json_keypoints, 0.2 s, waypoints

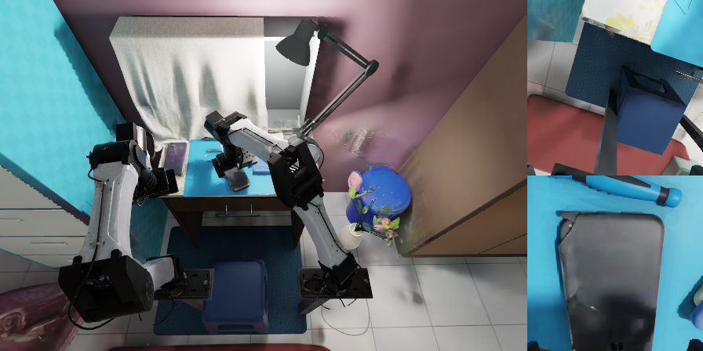R 359 68 56, 8 1 -100, 42 -91 2, 89. L 204 275 178, 17 8 -98, 32 -95 -2, 94. Camera -151 -13 856, 52 -1 -85, -1 -100 1
{"right": {"points": [350.0, 66.4, 175.5, 336.5, 117.3, 54.5, 382.1, 17.9, 57.1]}, "left": {"points": [183.3, 265.4, 296.0, 222.0, 221.1, 176.9, 185.7, 329.1, 179.4]}}

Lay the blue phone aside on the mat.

{"right": {"points": [375.2, 26.3, 215.0, 374.8, 80.4, 94.7, 403.0, -25.8, 97.0]}, "left": {"points": [184.6, 318.0, 296.0, 221.3, 270.2, 177.7, 191.4, 379.9, 178.7]}}
